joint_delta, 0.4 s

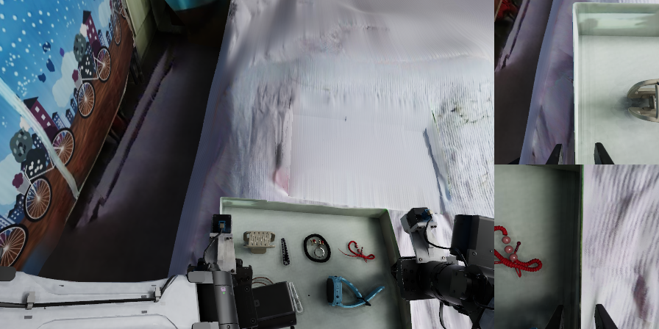R joints -9 66 31 -34 -12 -18, 235 -312 34, 38 16 -91, 20 -98 -9, 26. L joints -73 104 66 -49 -42 -77, 202 31 69, 65 15 -75, 11 -99 -10, 27. Camera 18 -39 698, 54 6 -84, 11 -99 0

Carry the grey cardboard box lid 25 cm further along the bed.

R500500500500500500489 L500500500503500500489
